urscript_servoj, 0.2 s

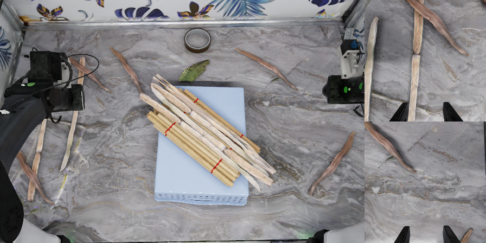R joints -13 94 77 -45 -6 -12, 400 -383 154, 47 0 -88, 0 -100 0, 37. L joints 1 99 69 -32 -2 -3, 418 316 98, 46 4 -89, 7 -100 -1, 39. Camera 11 12 838, 41 0 -91, -1 -100 -1
servoj([-0.2337, 1.6433, 1.3472, -0.7778, -0.1064, -0.2101]) # right
rq_move(156) # right
servoj([0.0087, 1.7271, 1.2129, -0.5581, -0.0366, -0.0473]) # left
rq_move(149) # left

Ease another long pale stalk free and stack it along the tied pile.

servoj([0.0606, 1.8004, 1.1579, -0.4154, 0.0365, 0.0558]) # left
rq_move(147) # left
